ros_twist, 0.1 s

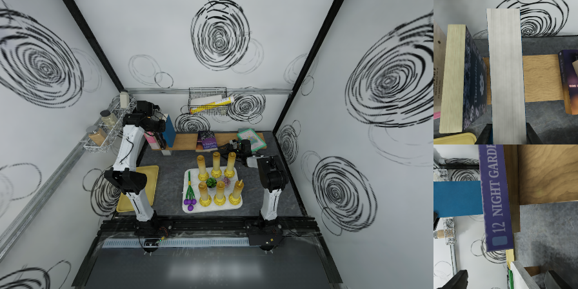R 434 -72 140, 32 92 -21, -7 -20 -98, 73. L 478 284 325, 63 -4 -78, -2 -100 4, 28. Camera -110 -40 885, 63 -1 -78, -1 -100 0

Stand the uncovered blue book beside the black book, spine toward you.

right_twist: {linear: {x: 0.000, y: 0.000, z: 0.000}, angular: {x: 0.00, y: 0.00, z: 0.00}}
right_gripper: {position: 0.072}
left_twist: {linear: {x: 0.000, y: -0.004, z: 0.002}, angular: {x: 0.04, y: 0.03, z: -0.03}}
left_gripper: {position: 0.012}
